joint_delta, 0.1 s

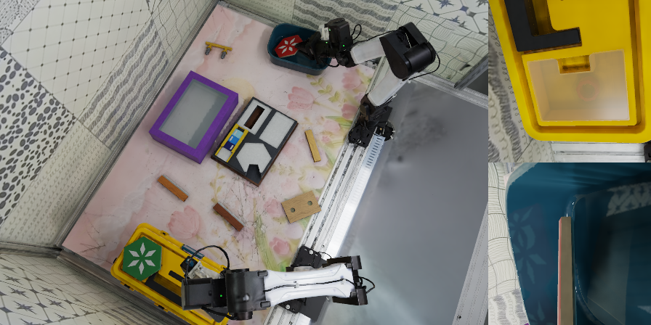R joints -34 85 25 26 -24 73, 339 -443 74, 85 -7 -53, -53 3 -85, 8. L joints 30 75 91 -89 -8 45, 197 450 274, 17 24 -96, -20 -94 -27, 0. Camera 158 376 1189, 14 -28 -95, -89 -45 0

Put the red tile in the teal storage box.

R498509494500499498492
